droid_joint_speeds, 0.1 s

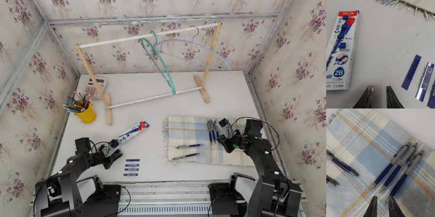R joints -16 61 26 -31 -35 -46, 232 -271 79, 48 45 -75, 63 -77 -7, 17. L joints 17 64 10 -19 49 66, 184 229 32, 42 -66 -63, -84 -55 1, 21. Camera -129 -7 923, 54 1 -84, -1 -100 -2

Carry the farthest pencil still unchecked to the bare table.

[0.36, 1.50, 0.71, -0.71, -0.17, -2.10, 0.71, 0.00, 0.00, 0.00, 0.00, 0.00, 0.00, 0.76]
